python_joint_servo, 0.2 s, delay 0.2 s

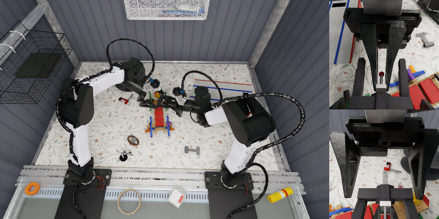R joints 24 99 35 50 -47 -16, 320 -29 134, 30 94 -17, 95 -29 10, 10. L joints -25 115 91 -51 55 77, 327 4 141, -21 -81 -56, -95 30 -8, 85. Camera -189 -47 818, 56 3 -83, 3 -100 -1
right.servo_j([0.418, 1.722, 0.607, 0.869, -0.827, -0.283])
right.gripper.move(0.010)
left.servo_j([-0.429, 2.009, 1.587, -0.892, 0.967, 1.353])
left.gripper.move(0.085)

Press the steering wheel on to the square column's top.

right.gripper.move(0.000)
left.servo_j([-0.400, 1.881, 1.628, -1.030, 0.856, 1.323])
left.gripper.move(0.086)
